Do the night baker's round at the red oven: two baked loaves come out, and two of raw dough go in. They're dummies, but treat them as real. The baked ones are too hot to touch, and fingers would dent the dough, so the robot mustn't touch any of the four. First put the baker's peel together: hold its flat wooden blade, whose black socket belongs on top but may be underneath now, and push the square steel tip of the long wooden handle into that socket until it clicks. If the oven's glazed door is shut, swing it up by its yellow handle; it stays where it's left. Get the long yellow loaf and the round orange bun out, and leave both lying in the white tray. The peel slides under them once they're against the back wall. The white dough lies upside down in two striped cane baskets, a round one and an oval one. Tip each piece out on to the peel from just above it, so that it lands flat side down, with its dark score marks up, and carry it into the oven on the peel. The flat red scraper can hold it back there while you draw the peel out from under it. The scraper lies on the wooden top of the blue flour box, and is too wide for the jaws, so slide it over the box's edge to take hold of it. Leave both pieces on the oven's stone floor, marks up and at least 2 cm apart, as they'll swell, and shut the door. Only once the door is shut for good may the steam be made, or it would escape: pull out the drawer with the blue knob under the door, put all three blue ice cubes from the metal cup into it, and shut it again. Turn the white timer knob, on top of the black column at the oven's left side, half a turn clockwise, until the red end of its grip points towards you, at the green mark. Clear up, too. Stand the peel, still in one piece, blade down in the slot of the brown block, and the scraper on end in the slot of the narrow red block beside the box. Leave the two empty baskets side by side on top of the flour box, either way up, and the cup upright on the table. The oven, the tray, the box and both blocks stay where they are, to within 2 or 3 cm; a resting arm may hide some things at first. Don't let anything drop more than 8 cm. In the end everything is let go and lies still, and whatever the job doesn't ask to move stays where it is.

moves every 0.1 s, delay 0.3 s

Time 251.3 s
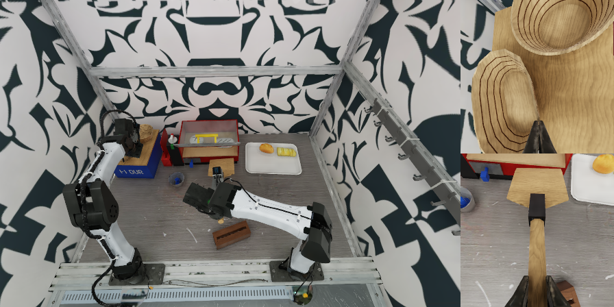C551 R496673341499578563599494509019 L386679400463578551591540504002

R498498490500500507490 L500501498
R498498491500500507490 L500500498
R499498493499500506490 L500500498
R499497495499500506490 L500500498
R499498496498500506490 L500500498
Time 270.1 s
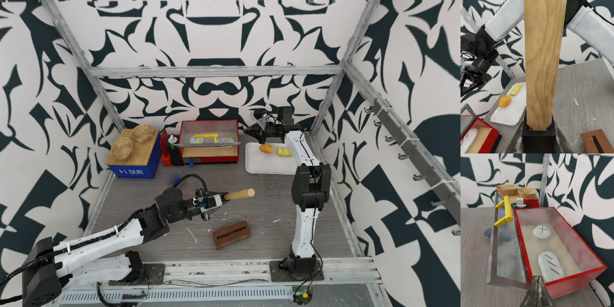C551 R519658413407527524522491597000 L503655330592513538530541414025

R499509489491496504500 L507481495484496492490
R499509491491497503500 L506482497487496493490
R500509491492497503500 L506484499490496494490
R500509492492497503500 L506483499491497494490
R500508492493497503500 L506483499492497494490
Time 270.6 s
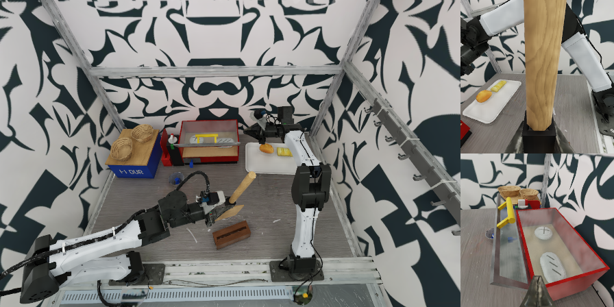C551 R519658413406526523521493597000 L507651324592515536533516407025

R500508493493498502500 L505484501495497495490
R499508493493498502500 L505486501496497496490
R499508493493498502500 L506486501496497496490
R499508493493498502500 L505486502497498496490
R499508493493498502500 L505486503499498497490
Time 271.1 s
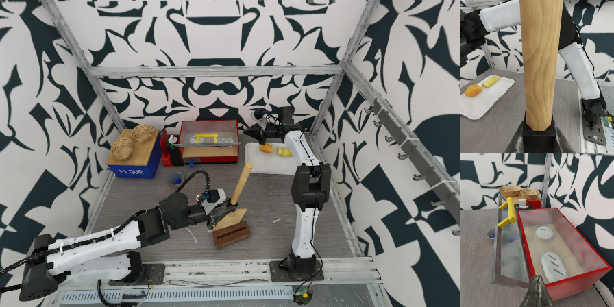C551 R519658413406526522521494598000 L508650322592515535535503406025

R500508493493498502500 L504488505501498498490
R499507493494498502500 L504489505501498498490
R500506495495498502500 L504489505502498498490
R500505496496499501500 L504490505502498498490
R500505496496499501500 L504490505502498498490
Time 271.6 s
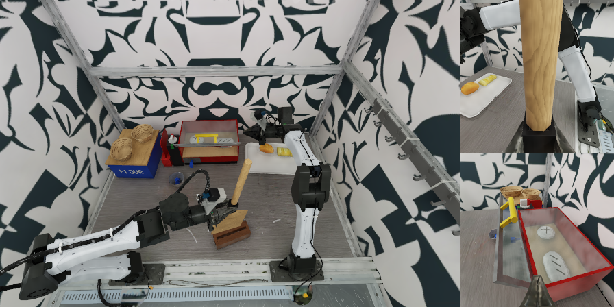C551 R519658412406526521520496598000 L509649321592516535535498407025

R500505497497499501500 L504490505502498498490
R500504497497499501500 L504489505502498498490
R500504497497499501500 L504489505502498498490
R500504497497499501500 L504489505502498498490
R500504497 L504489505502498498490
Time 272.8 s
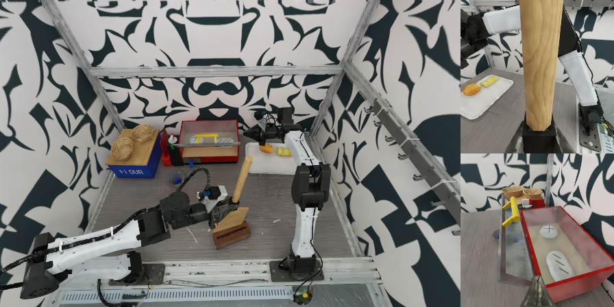C551 R519659411405526519520499598000 L510647322592515536537498407025

R500502498 L501497501
R500502498 L500497501
R500502498 L500497501
R501502498 L500496500
R500502499 L500496500
R501502499 L500496501
R500502500 L500496501
R500502500 L500496500
R500502500 L500497500
L500497500
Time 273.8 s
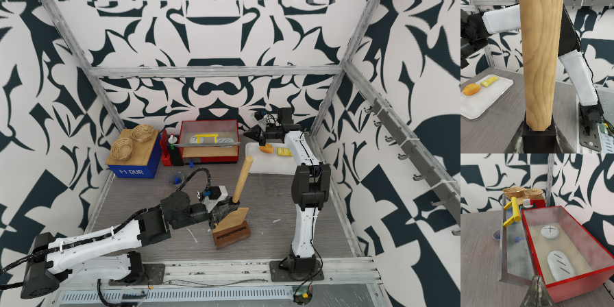C551 R519659411405526519519500598000 L510647322592515536537498407025

L500497501
L500497501
L500496501
L500497500
L500497500
L500497500
L500497501
L500497501
L500497500
L500497500
L500497500
L500497501
L500497501
L500497500
L500497500
L500497500
L500497501
L500497500
R497501501 L500501500
R494502502 L501505501
R485504504 L501511501
R477505506 L501518500501500499490
R470506508 L500526500
R465507510 L500531500
R470508508502503499500 L501529500
R476508506502504499500 L500526500
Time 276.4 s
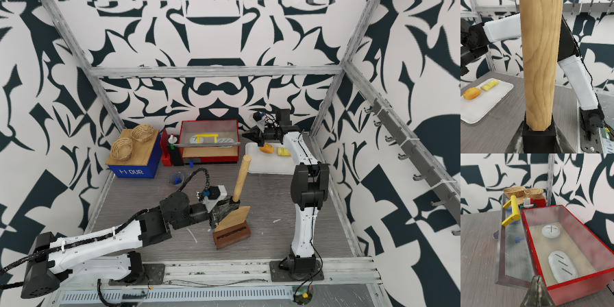C551 R516661411405525517518501598000 L510647322592511536537499407025

R486508500502504499500 L500525500501500500490
R491503495504504499500 L500525499
R493502487504504499500 L500522499
R493503479501503499500 L499518499
R492506476 L498512499
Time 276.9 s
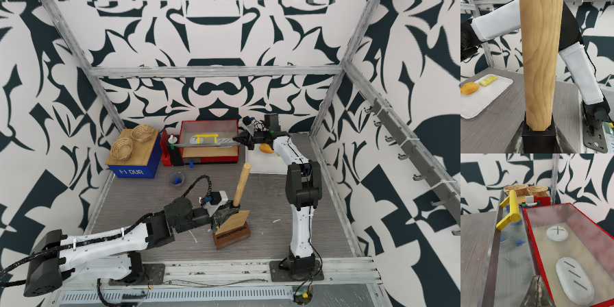C551 R507668411405525516517502598000 L511655322592512537537499407025

R491507476 L498510499
R490507478 L498511499
R490505481 L498513499
R492503487504501499500 L498514499
R495503491505501499500 L498514498
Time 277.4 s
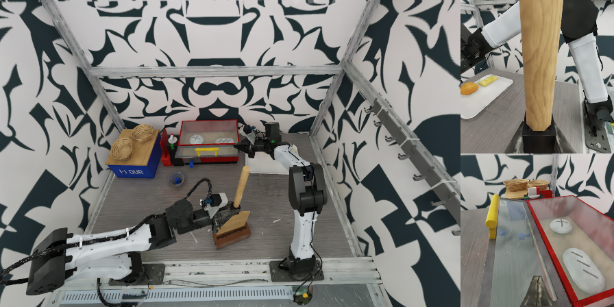C551 R508675404405526518520502598000 L511657322592510537537499407025

R496505494505502499500 L498513499
R496509496505502499500 L499508499
R496511499505502499500 L499504499
R496511503505502499500 L499504499
R496513508504503499500 L499504499
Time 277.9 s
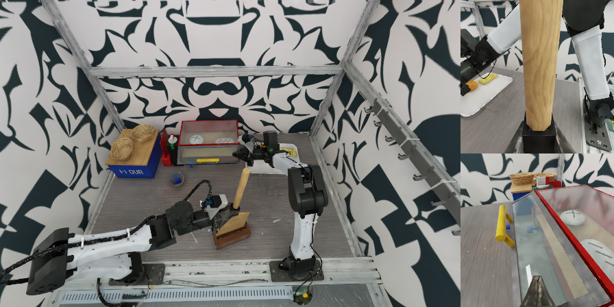C551 R507683399405526516518504598000 L511659322592511537537499407025

R496519510503503499500 L499504499
R496524513502503499500 L499504499
R496525515501503498500 L499504499
R496524518500503498500 L499504499
R496520522501503498500 L500502500
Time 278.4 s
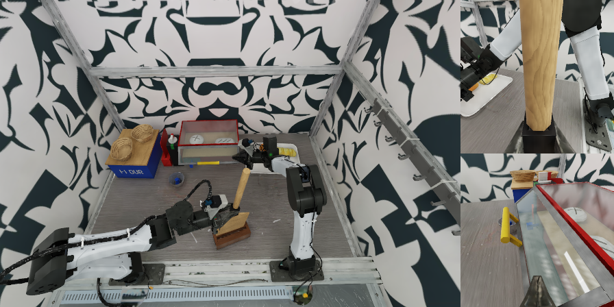C551 R506688399404524517517500598000 L511659322592511537537499407025

R497513528503503498500
R497509531504504498500
R498505532505504498500
R498503533504504498500
R498500532504504498500
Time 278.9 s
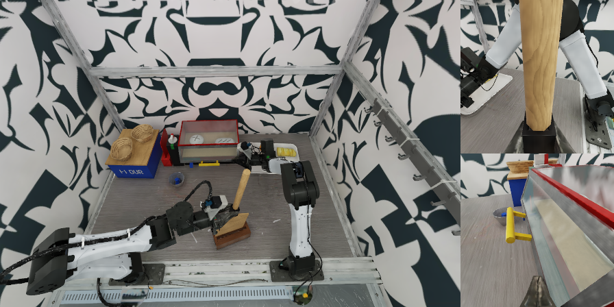C551 R505698403404524515516504599000 L510661322592512537537499407025

R498498531505504498500
R499496524505504497500
R500496522505505497500
R501496514505507496500
R501496508505507496500
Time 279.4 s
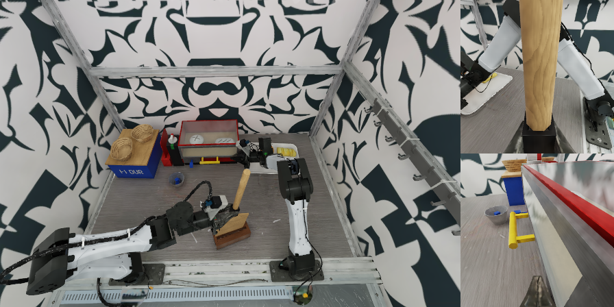C551 R504701409403523512513505599000 L510661322592512537537499407025

R501496508505508496500
R500494504505507496500
R499486501506505498500
R499484498505505498500
R498482497505504498500
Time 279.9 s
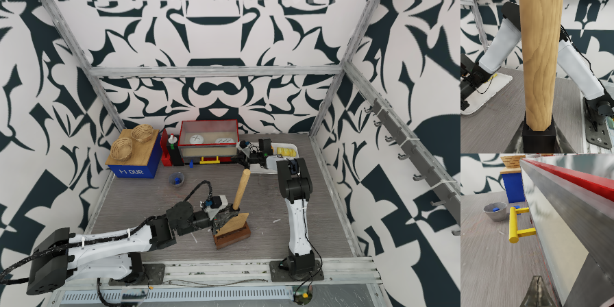C551 R505704409404525513515505599000 L510661322592512537537499407025

R497480498506504499500
R496476499507503499500
R496473500508503499500
R496472502509503499500
R496473504509503500500
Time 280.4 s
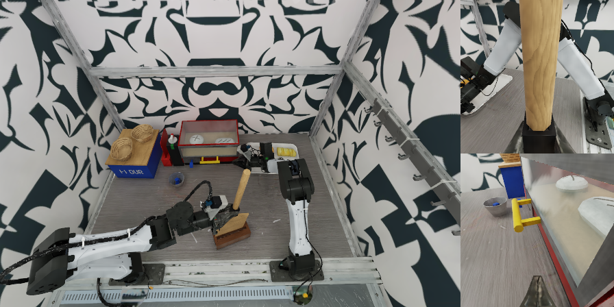C551 R506707405405526515517507598000 L510661322592512537537499407025

R496475506508502500500
R495476507507502500500
R495476507507502499500
R495477507507502499500
R495476507507502499500
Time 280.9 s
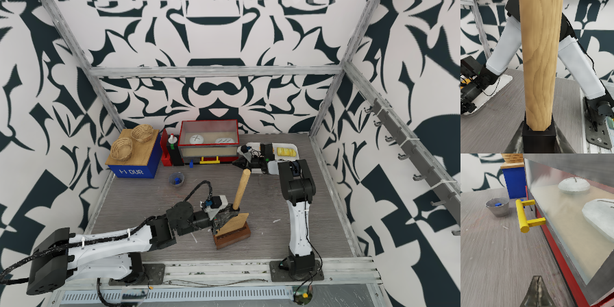C551 R507706403405526516518506598000 L510661322592512537537499407025

R495476507507502499500
R495477507507502499500
R496477507507502499500
R496476507507502499500
R495477507507502499500
R495477507507502499500
R496477507507502499500
R500500500500500500500 L500500500
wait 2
R498499499
R497499500
R498499500
R498498500
R498499500
R498499500
R498498500
R499498501 L500500499
R499499501
R499498501
R498498500
R498498500
R498498500
R498498501
R498498500
R499498501
R499498501
R499498501
R499498501
R499498501
R499498501
R502495500 L500503500
R505493499502501500500 L500505500500501500490
R512485496504501500500 L500505501
R517477493505501499500 L500505501
R525465491507504499500 L500506500
R530455489509507499500 L500507500
R531457481507512498500 L501510500
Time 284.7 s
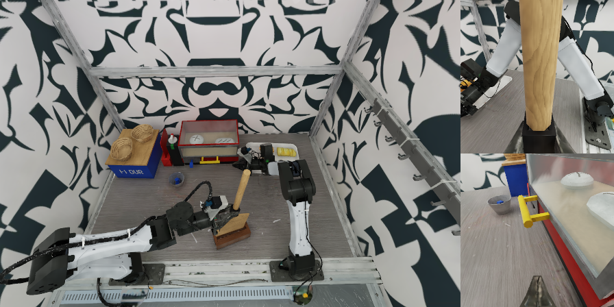C551 R507708401405527515518508598000 L511660322593512536536500407025

R531465478505516496500 L502514501
R522475487504514496500 L501515501
R524478490503517496500 L501517501
R527481489501521495500 L501517501
R526484488500519496500 L501515500
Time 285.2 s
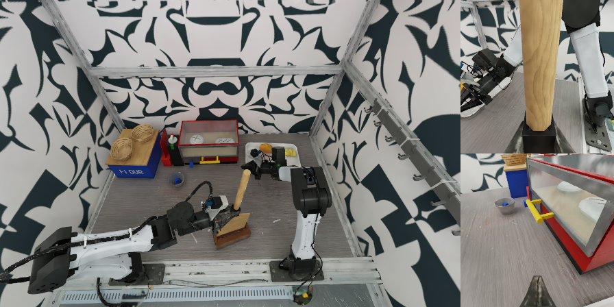C551 R519699392407529525527506596000 L511661322593511536536500407025

R528478490502521495500 L498516500500501498490
R530478489502523494500 L496515499501501495490
R527484489501521495500 L496512499501501495490
R529482488500522495540 L494510497502501493490
R532485486498524495540 L492506497503501491490
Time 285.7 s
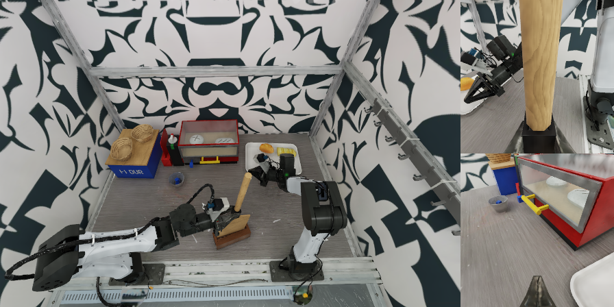C551 R527695383415535540545507589000 L512665322593511536536500407025

R529490487497521496540 L492506497502501492490
R531489484497523495531 L492506497502500493490
R534490482496524495523 L491505498502500493490
R530494483496522496508 L492505498501500494490
R532492482496523496500 L494509500501500496490
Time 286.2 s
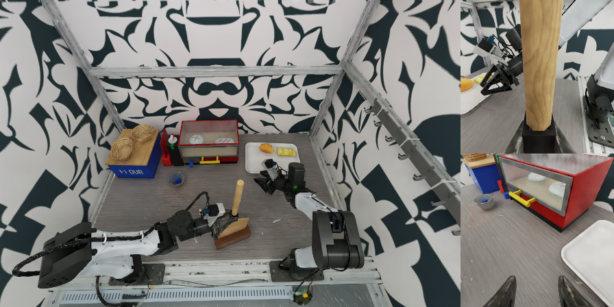C551 R536690375428539557563505577053 L510670321594504535535500406025

R534494479495524495500 L496513500
R531496481495522496500 L497513501
R533494479495523496500 L497512501
R534497478494524496500 L496508500
R532500479493522496500 L496507500
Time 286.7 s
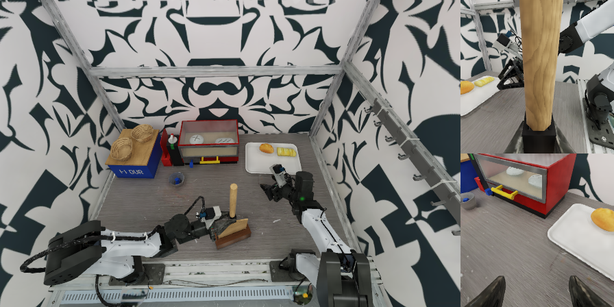C551 R546687366444545570579503561069 L509672320594499535535500406025

R530499480494521496500 L497507501
R527501483494519497500 L497506501
R526499485496518497500 L497506501
R523496487498516497500 L497505501
R520495491499514497500 L497506501
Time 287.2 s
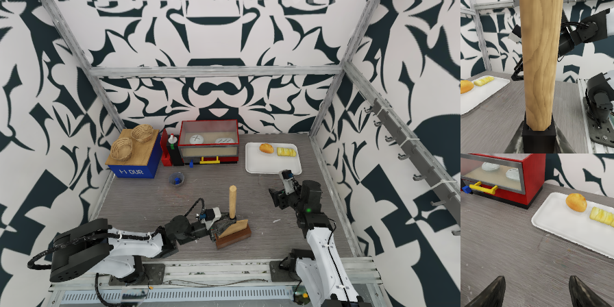C551 R554684357462550577590502543069 L508673320594498535535500406025

R518494493499512498500 L497506501
R517492495500511498500 L497506501
R517490496501511498500 L497505501
R515486497503510497500 L497506501
R515484498504510497500 L497505501
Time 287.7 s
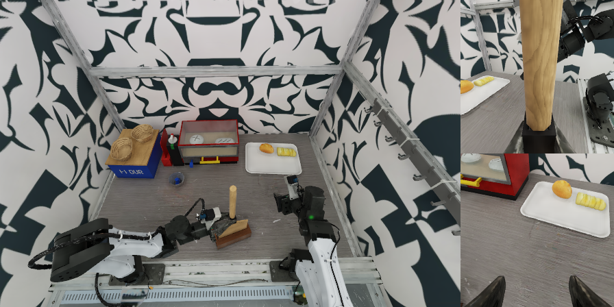C551 R559685351472555579595501532069 L509673320594498535535500406025

R513484500504509498500 L497505501
R512483502505508498500 L497505501
R511482504505507498500 L497505501
R510481505506506498500 L497505501
R509480506506505498500 L498505500
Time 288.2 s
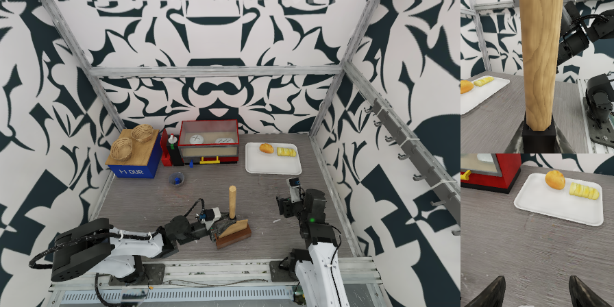C551 R562687348478558578596501527069 L508674320594498535535500406025

R509480506507505498500 L499505500
R508480506507505498500 L499505500
R508481506507505498500 L499505500
R508480506507505498500 L499505500
R508481506507505498500 L499505501
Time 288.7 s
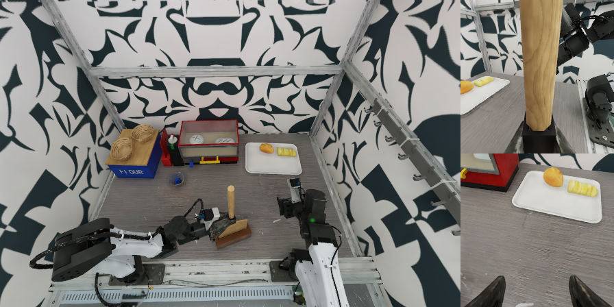C551 R562687348479559578597501525069 L508674320594497535535499406025

R507481506507505498500 L500505501
R507481506507504498500 L500505501
R508481506507505498500 L500504501
R508481506507505499500 L500504500
R507481506507504499500 L500504500
R507481506507504498500 L500504500
R506481506507504498500 L500504500
R500500500500500500500 L500500500500500500490
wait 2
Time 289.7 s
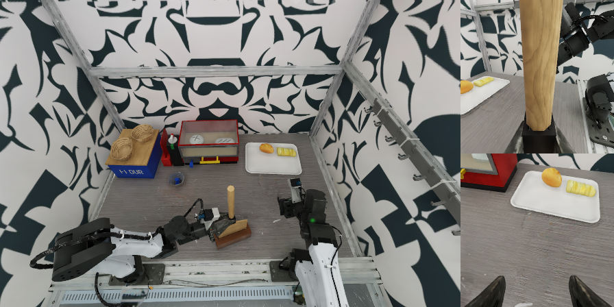C551 R563687348480559578597501524069 L508674320594497535535499406025

R501497502
R502496502
R502496503
R503496503
R503496503
R503496503
R505491504504503499500 L500502500
R507488506506503499500 L500503500
R508485507507504498500 L500503500499500501490
R506485507507503498500 L500503500
R506483507508503498500 L500502500
